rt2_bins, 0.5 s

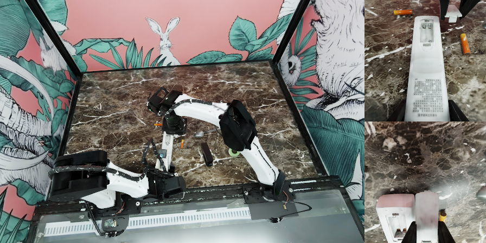R 279 44 47, 5 -5 -100, -17 -98 4, 23. L 152 103 13, 79 -13 -59, -16 -99 -1, 48. Camera -155 38 853, 52 -3 -85, -8 -100 -2

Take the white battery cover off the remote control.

0 143 109 111 125 110 129 255 128 128 128 128 128 128 242
